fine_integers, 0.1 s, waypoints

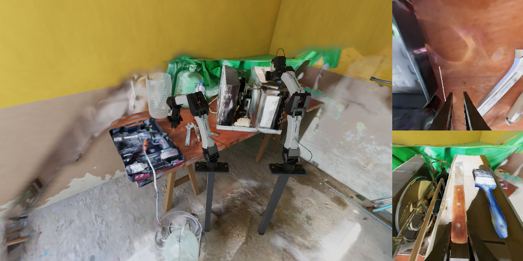R 529 -185 400, 87 -1 -49, -1 -100 0, 25. L 334 507 82, 10 20 -98, 44 -89 -14, 20. Camera -818 308 874, 82 2 -58, 3 -100 1
52878,-18498,40038,27041,-118,15848,2521,33408,50706,8201,-28898,-6554,-2046,1984

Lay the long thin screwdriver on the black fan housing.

53619,-19350,41548,26442,-770,16201,0,32712,53699,7322,-27802,-8107,-1112,1248
